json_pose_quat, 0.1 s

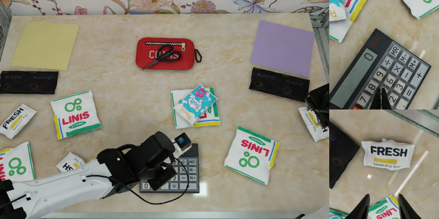R 333 -411 100, 11 -2 -99, -91 -40 -9, 42. L 204 0 63, 28 -43 -86, -83 -56 0, 0. Camera -8 1 864, 42 1 -91, 0 -100 -1
{"right": {"position": [0.333, -0.411, 0.100], "rotation": [0.020, -0.835, 0.548, -0.050], "gripper": 0.042}, "left": {"position": [0.204, 0.000, 0.063], "rotation": [0.129, 0.850, -0.454, 0.236], "gripper": 0.000}}

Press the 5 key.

{"right": {"position": [0.330, -0.402, 0.100], "rotation": [0.017, -0.862, 0.504, -0.048], "gripper": 0.060}, "left": {"position": [0.189, 0.020, 0.021], "rotation": [0.096, 0.864, -0.461, 0.179]}}
